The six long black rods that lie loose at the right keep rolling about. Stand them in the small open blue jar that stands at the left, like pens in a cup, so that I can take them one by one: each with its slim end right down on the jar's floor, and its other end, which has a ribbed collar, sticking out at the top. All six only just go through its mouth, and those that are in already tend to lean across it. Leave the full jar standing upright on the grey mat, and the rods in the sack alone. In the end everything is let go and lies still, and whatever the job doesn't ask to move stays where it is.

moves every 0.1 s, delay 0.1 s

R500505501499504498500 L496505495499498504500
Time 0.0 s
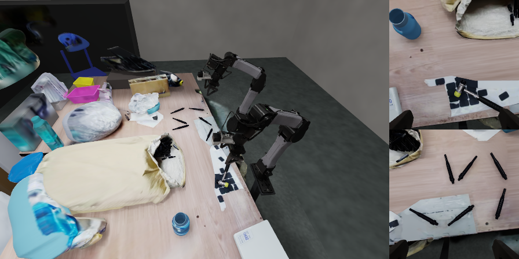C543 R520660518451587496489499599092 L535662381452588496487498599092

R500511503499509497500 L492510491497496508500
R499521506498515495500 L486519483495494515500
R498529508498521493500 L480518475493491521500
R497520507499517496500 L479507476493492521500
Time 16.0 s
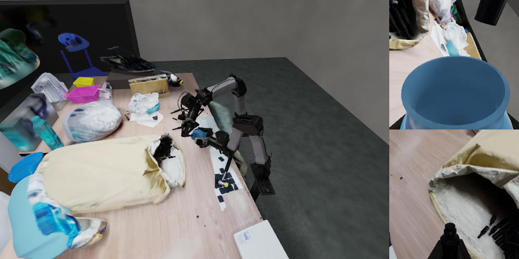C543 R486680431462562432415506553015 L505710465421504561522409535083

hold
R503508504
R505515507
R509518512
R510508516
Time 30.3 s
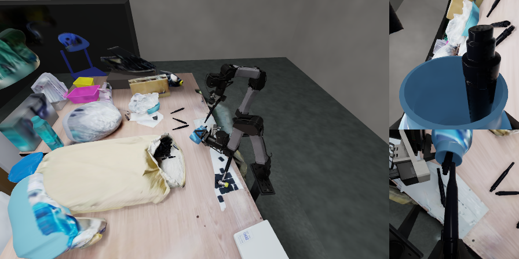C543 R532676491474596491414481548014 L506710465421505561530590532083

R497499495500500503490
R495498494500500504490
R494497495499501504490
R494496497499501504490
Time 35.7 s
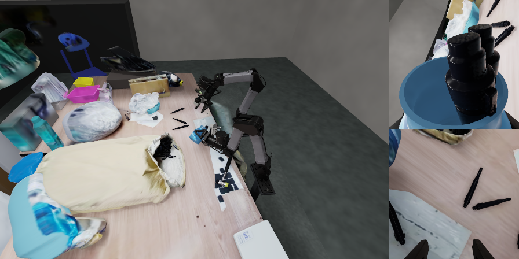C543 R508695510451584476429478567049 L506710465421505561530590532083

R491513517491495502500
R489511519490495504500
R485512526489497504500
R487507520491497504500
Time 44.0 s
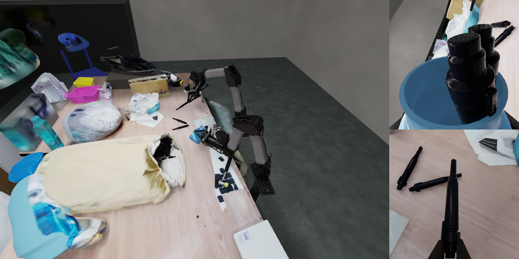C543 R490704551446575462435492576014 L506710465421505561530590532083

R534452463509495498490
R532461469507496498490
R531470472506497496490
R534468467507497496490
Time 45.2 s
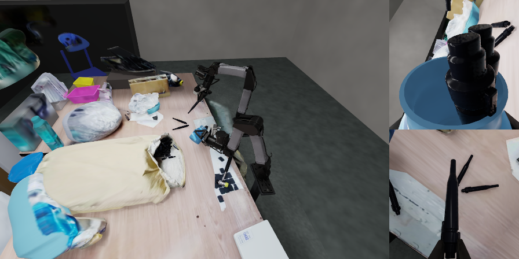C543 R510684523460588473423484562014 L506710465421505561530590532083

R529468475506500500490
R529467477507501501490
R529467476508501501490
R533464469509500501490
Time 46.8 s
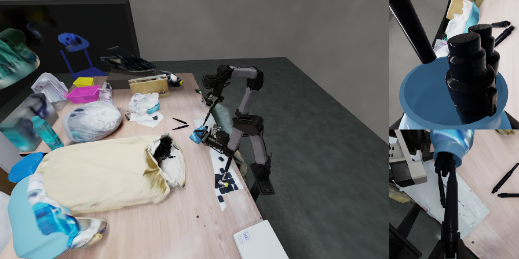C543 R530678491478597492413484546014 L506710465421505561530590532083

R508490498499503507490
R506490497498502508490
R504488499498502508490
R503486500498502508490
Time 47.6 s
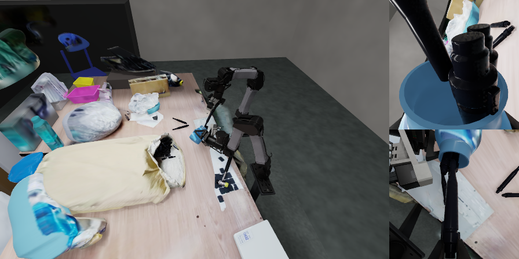C543 R531680489478597493413484546014 L506710465421505561530590532083

R503486502498501507490
R501491501499501504490
R499496500
R498499499
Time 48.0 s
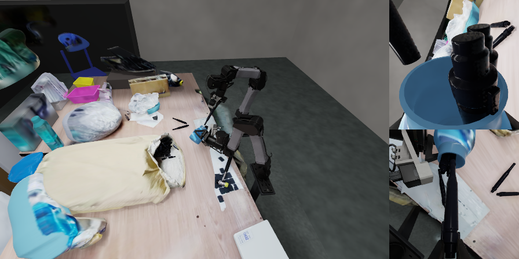C543 R533677490473596492415480548014 L506710465421505561530590532083

R498499499
R498499499
R498499499
R498499499
R498499499
R498499499
R498499499
hold
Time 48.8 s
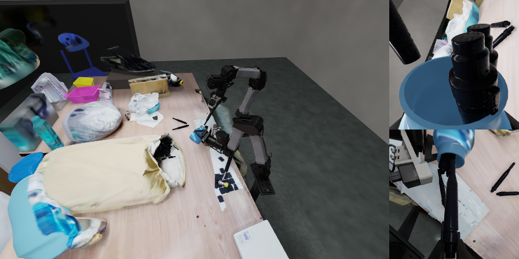C543 R533677490472596492415479548014 L506710465421505561530590532083

hold
hold
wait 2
R502507503
R503514505
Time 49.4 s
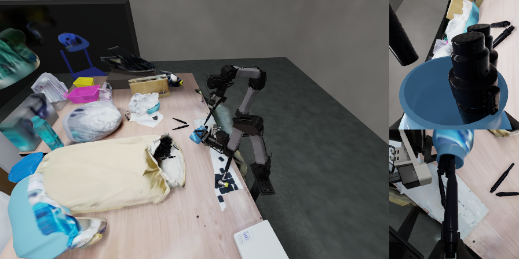C543 R532676490472596492415479548014 L506710465421505561530590532083

R499520500499500500490
R496521494499499501490
R494523492492499507490
R495528494486500512490
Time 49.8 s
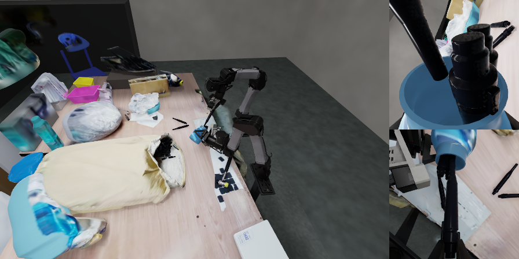C543 R531682489472596492415479548014 L506710465421505561530590532083

R494528490486500512490
R488521484487499510490
R478519474492499505490
R473520467495499502490
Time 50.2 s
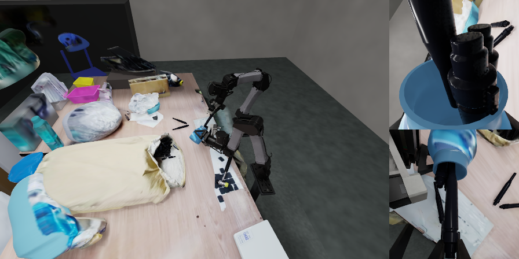C543 R529690487462591484418475551014 L506711465421505561530590532083

R479517472496499500490
R482514478
R483510482498502501490
R488507487499501501514
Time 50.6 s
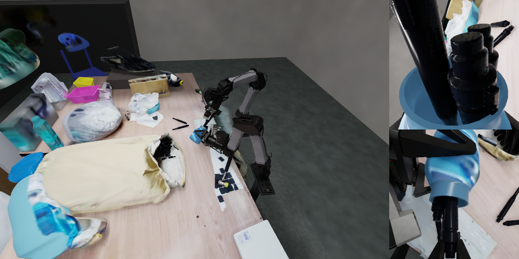C543 R523695479463591481416477550014 L506711465421505561530590532083

R492504492499501501512
R494497498499502502510
R496496499
R497497500
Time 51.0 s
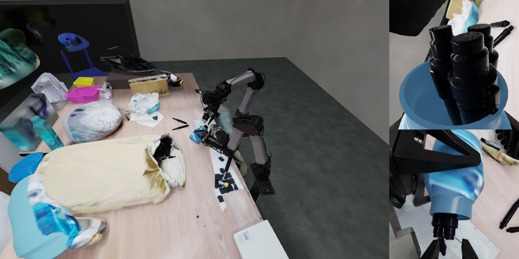C543 R521697476464591481416477550026 L506711465421505561530590532083

R498498500
R503490509499500501500
R508481518
R511484531493497501500
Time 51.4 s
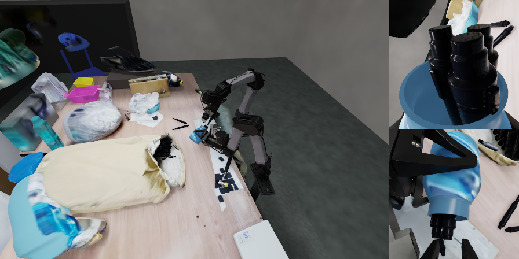C543 R520696477463591481417477551026 L506711465421505561530590532083

R516490542488494501500
R520500538486491499500
R526519528484486497500
R527529519481482496500
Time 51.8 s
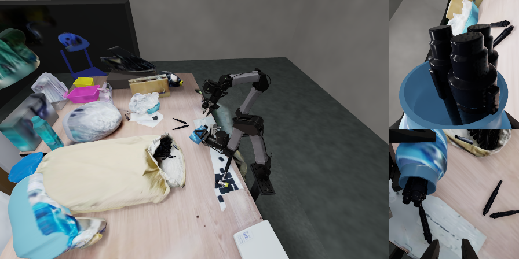C543 R520691493456586473421477556026 L506711465421505561530590532083

R526529514481482497500
R523528506478482501524
R524529499476481503524
R523530496478483503512
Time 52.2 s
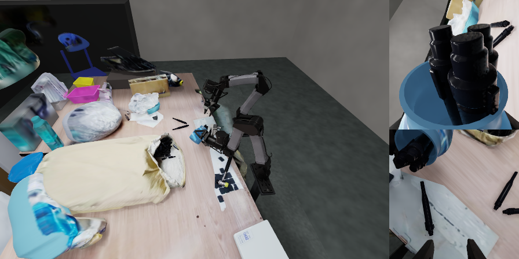C543 R525700502461583459417487553043 L506711465421505561530590532083

R521531491477484504500
R519530485477484506500
R519529484477486506500
R516524484480489506500
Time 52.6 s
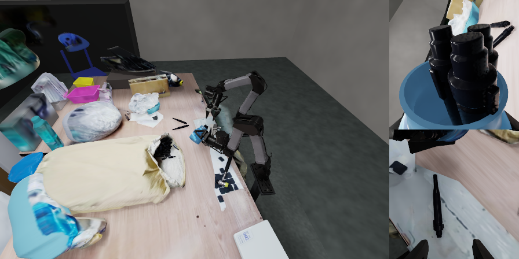C543 R530712505467575442411496546049 L506710465421505561530590532083

R512517484484492506500
R511513484487494505500
R510511486488496504500
R511509488489498502500
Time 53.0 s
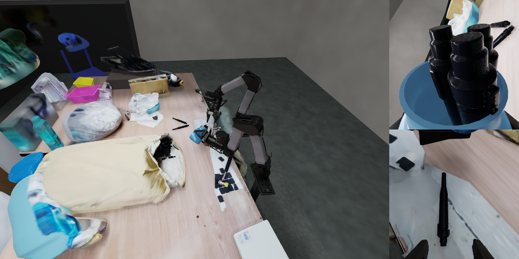C543 R532719503469568434408496539049 L506710465421505561530590532083

R511508489489498501500
R511506488489499501500
R512506488489499500500
R513506488489499499500
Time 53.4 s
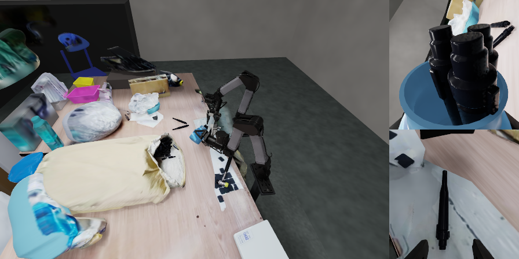C543 R532723503468566432408495538049 L506710465421505561530590532083

R512505488490499499500
R512502488490499499500
R512500488490500499500
R512498489490500498500
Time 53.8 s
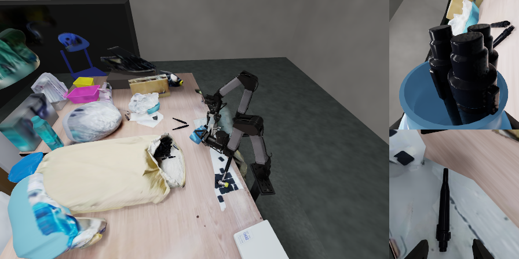C543 R532725503468565431407494537049 L506710465421505561530590532083

R513498489490500498500
R513498489490500497500
R513498488490500497500
R512498489491500497500
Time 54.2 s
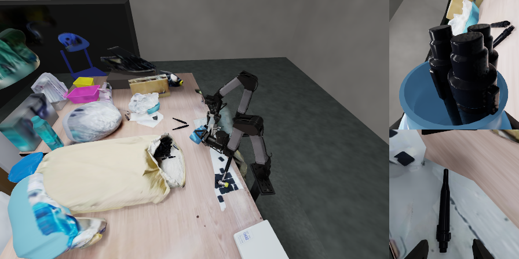C543 R533725502468563429407495537049 L506710465421505561530590532083

R509497491493500498500
R506497494495500498500
R505498496497500498500
R503499498
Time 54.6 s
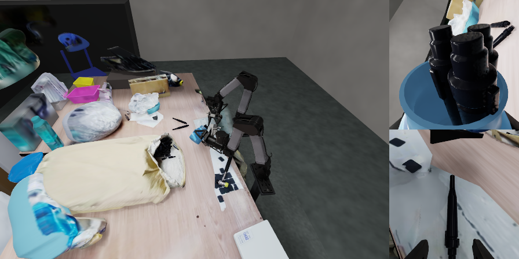C543 R534724500468559426407497537049 L506710465421505561530590532083

R502500500
hold
hold
hold
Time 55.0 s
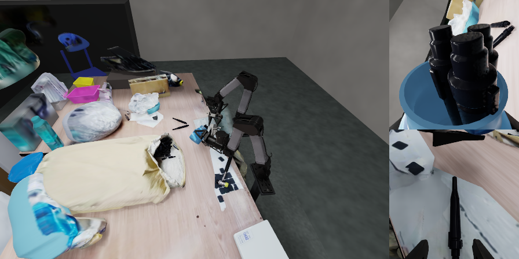C543 R535724500469559425407499538049 L506710465421505561530590532083

hold
R498510502
R496520503
R495524503
R493522505503499504500
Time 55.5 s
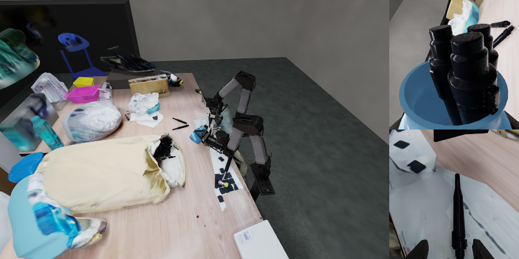C543 R536728499472558424407504538049 L506710465421505561530590532083

R490516506504499506500
R490513506504499506500
R491511506504500506500
R492511505504500505500
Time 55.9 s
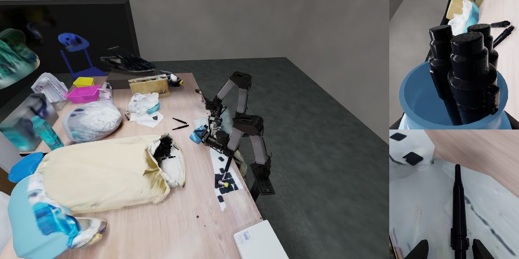C543 R536732500472558424407504537049 L506710465421505561530590532083

R493511505504500505500
R493511505504500505500
R494512505504500504500
R495515505505500503500
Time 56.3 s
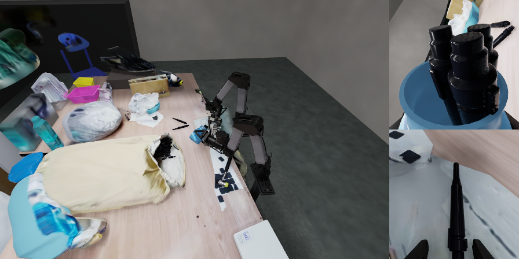C543 R535734500471557423407503537049 L506710465421505561530590532083

R496514506506499502500
R497514506507499501500
R498514507508499500460
R499514507508500500460
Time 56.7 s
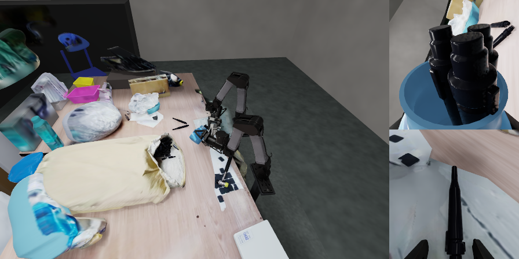C543 R534734499469554422407501537039 L506710465421505561530590532083

R499514507508499500470
R498514508509499500486
R498514508509499500486
R498514508509499500486
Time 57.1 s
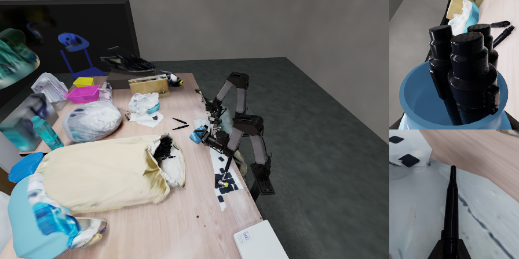C543 R534734499469553421407502538015 L506710465421505561530590532083

R498501508509499500490
R498488508509499500490
R498467510510500500490
R497448512509500500490
R496435514511502498490
R500433515513504494490
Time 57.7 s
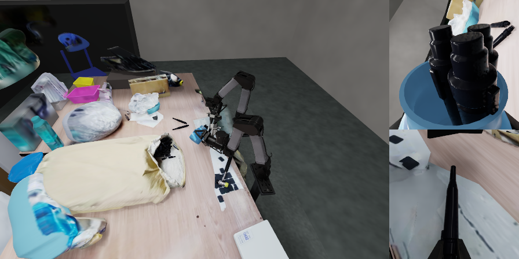C543 R532724502467559426407494537015 L506710465421505561530590532083

R506434514515506491490
R508435512516507489490
R510436509518508488490
R510436506519508488490
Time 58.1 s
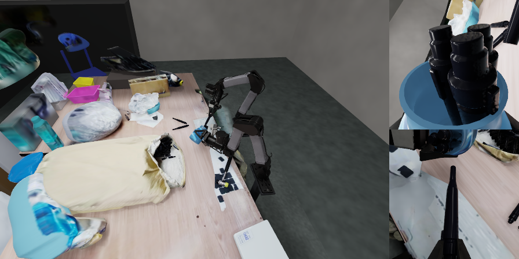C543 R530703507464570439409488540015 L506710465421505561530590532083

R511436500521509489490
R512438497522510489490
R513444490524512490490
R514449487525514491490
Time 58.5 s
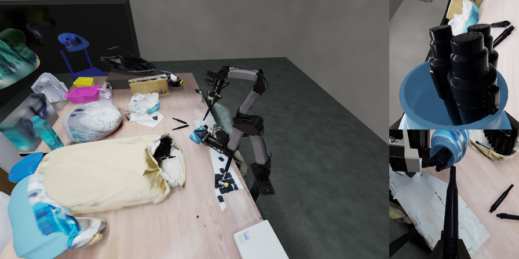C543 R529682505467583455409486540015 L506710465421505561530590532083

R513464484524515492490
R509475487523516494490
R505485493520517495490
R500495499516516499490
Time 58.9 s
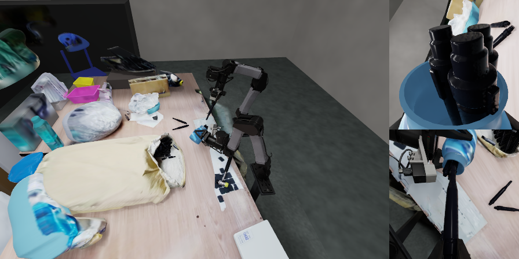C543 R533671494473593474409485539015 L506710465421505561530590532083

R497500503511514502490
R495502504508511504490
R494504502506508504490
R494503500505506505490
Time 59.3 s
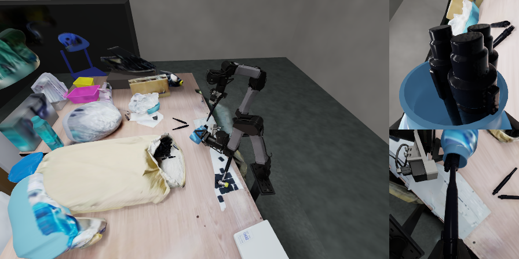C543 R534672492476596486412485544015 L506710465421505561530590532083

R493502498504505506490
R491501497503505507490
R489500497503504508490
R487498497502504509490
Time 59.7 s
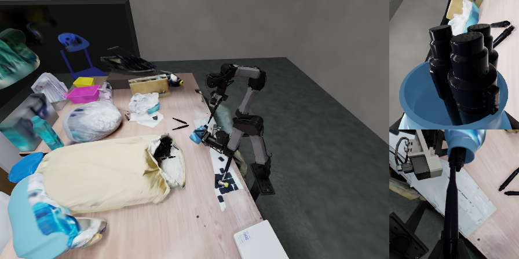C543 R536676491480597490412487546015 L506710465421505561530590532083

R486495498501503509490
R486493499501503510490
R487492500501503509490
R487492500501503509490
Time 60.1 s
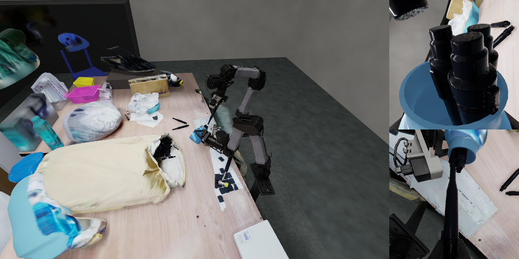C543 R536677490480597490412486546015 L506710465421505561530590532083

R488492500501502509490
R488492500501502509490
R490493499500502508490
R493493500500502506490
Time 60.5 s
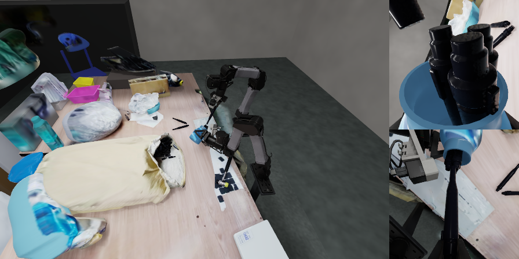C543 R533677490476597492414482547015 L506710465421505561530590532083

R496495500500501504490
R499496501
R500497500
R501497500
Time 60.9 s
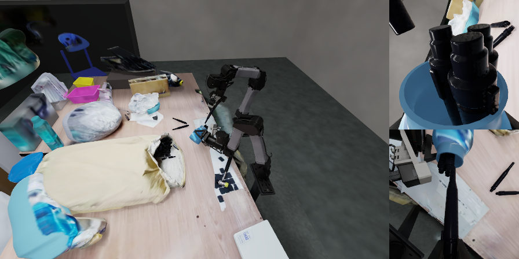C543 R532676490473596492415479548015 L506710465421505561530590532083

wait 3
R500496499
R500492498
R499498496
R499507495
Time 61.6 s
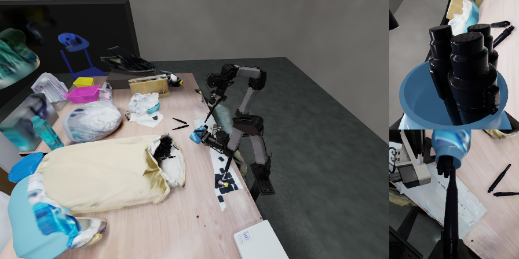C543 R532673490470595491415477548014 L506710465421505561530590532083

R501517498
R501523501
R498523498
R493518494
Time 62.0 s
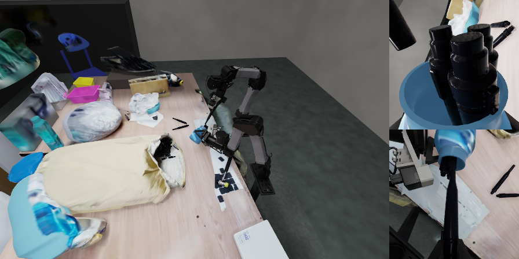C543 R532678489472596492414479547014 L506710465421505561530590532083

R490516491498501502490
R489518490497501502490
R491524492493501506490
R494527493488500509490
